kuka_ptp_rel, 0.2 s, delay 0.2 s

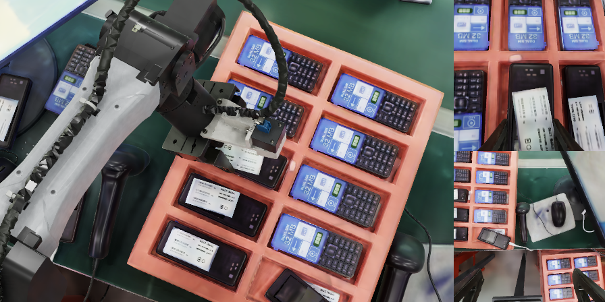R joints -13 77 98 -83 -5 -11, 277 -248 322, 48 -2 -88, -2 -100 1, 93. L joints -9 140 129 -78 34 84, 454 29 99, -9 -56 -82, -100 8 5, 46. Camera 282 -24 815, 23 8 -97, 34 -94 0

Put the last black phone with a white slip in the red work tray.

L: PTP_REL {A1 -0.01, A2 -0.09, A3 -0.32, A4 0.16, A5 0.00, A6 -0.06}
L: GRIP(35.6)
